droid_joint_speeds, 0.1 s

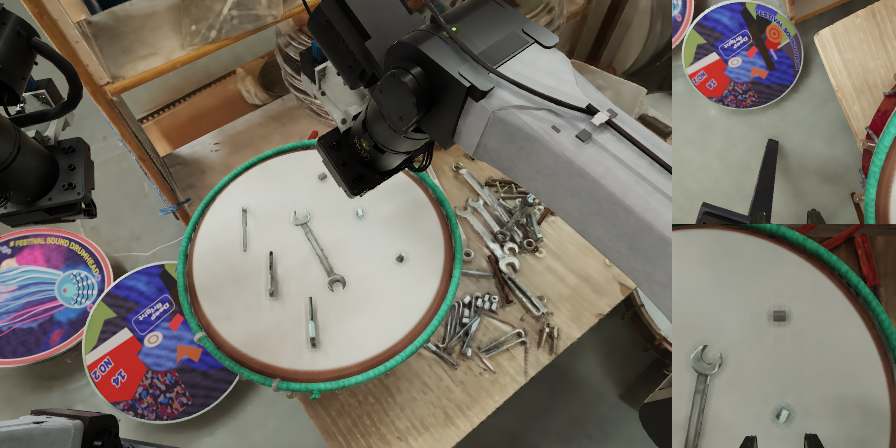R joints 47 114 121 -68 1 2, 327 40 243, 34 35 -87, 71 -71 0, 23. L joints 2 75 87 -89 -4 -17, 234 332 251, 22 9 -97, 33 -94 -1, 21. Camera -8 -26 655, 53 15 -84, 15 -98 -8

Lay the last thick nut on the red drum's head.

done
